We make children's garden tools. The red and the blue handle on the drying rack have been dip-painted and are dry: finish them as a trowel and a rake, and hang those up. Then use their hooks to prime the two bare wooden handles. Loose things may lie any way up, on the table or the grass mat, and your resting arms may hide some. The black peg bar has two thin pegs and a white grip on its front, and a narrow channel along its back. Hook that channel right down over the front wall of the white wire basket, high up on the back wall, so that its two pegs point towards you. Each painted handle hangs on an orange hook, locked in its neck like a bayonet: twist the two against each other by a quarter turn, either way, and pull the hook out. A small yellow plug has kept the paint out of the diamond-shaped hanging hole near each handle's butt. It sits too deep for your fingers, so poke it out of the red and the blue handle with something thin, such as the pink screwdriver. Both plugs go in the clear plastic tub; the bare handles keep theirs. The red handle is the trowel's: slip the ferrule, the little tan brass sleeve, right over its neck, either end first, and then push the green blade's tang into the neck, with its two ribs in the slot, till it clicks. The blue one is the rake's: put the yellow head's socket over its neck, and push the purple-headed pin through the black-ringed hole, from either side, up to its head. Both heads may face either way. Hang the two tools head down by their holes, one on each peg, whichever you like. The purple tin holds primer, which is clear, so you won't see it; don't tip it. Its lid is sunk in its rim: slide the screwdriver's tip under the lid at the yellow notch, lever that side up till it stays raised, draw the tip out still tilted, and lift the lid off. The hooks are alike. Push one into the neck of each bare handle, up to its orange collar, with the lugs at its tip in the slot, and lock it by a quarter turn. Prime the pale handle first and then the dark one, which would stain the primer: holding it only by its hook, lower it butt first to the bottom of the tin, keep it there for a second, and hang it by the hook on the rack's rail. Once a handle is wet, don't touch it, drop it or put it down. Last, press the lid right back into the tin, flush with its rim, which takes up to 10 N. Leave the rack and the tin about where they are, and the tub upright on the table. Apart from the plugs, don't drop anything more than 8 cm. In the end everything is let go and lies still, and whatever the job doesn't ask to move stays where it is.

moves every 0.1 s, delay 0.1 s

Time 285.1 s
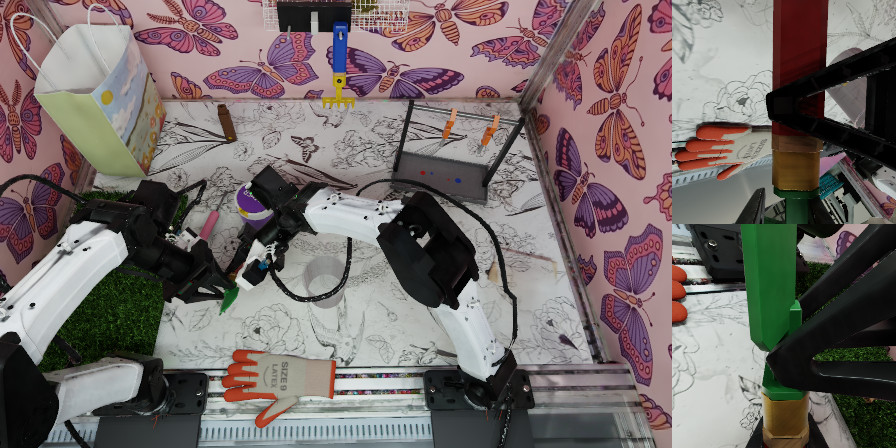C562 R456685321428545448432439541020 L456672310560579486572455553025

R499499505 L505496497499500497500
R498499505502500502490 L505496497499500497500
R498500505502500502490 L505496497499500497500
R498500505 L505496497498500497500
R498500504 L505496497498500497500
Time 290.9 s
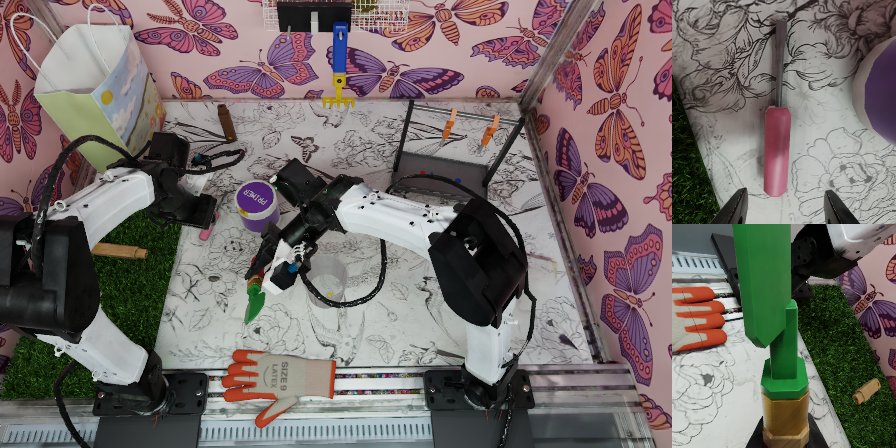C562 R469672315428546448432437539020 L436692354509597523598496479046

L497505506502504505500
L497503504502503504500
L497501503501502503500
L497501501500501503500
L497502500500501503500
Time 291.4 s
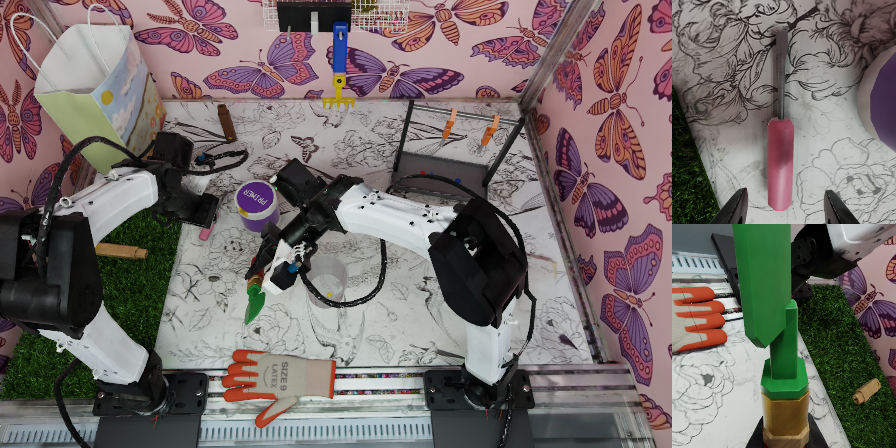C562 R469672315428546448432437539020 L436693356508597525597498477046

L497502499500501503500
L498502499
L498502499
L499501499
L499501499
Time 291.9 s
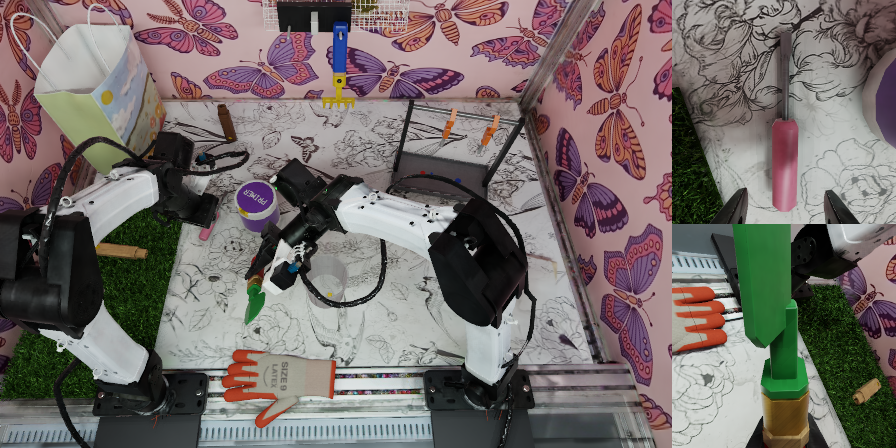C562 R469672315428546448432437539020 L435693356506597525597501476046

L500501499
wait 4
L501504502501500499500
L501508506502500499500
L502514506
L501519503
L501518501
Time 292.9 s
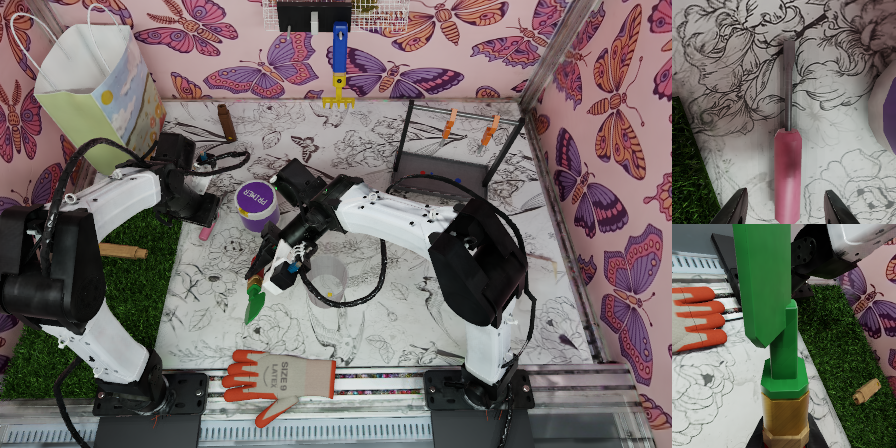C562 R469672315428546448432437539020 L435696357505596526597501476046

L501515501
L501511503500500500500
L501510502
L502510502
L502509501
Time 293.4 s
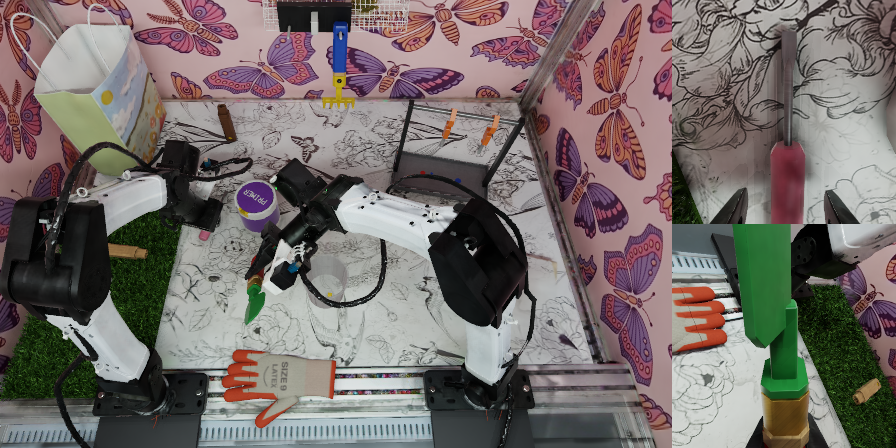C562 R469672315428546448432437539020 L436701358505597525597501476046

L501509499499500499500
L500508497
L500506497
L500504497
L499503497
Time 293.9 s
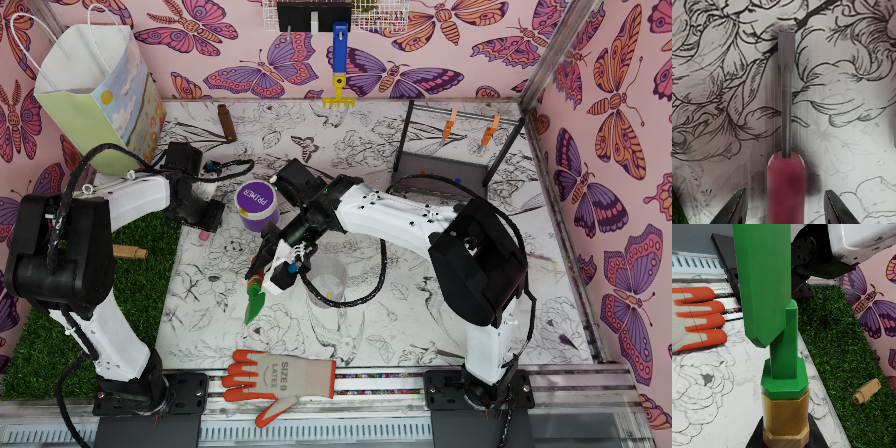C562 R469672315428546448432437539020 L436703358505597525597501475046

L499503497
L499503497
L500503497
L500502498
hold
hold
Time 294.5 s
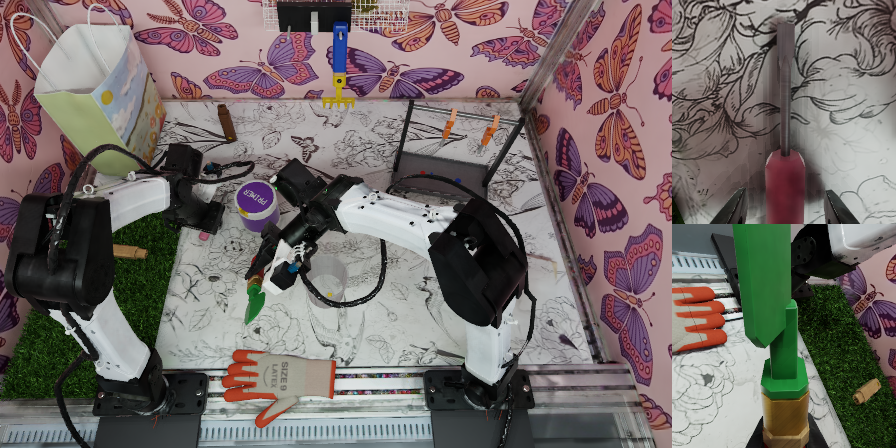C562 R469672315428546448432437539020 L436704358505597525597501475046

hold
L501500500500500500460
L501500500500500500460
L501500500500500500475
L500500500500500500482
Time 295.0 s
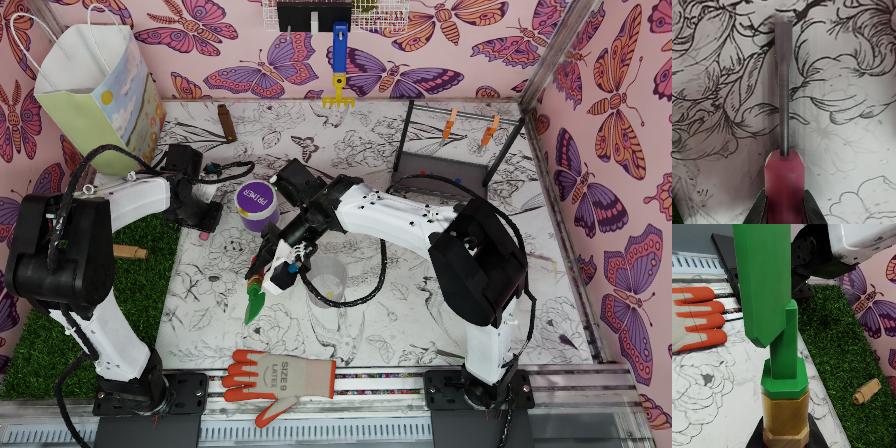C562 R469672315428546448432437539020 L436704358505597525597501475019

L500500500500500500482
L500500500500500500482
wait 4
R499497503498502501490 L500496496498500500490
R497495505497505502490 L500492493497500500490
R498491510493509502490 L501480494498498499490
R499486514491513504490 L503467496499496497490
R501477519488517506490 L507457490502491493490
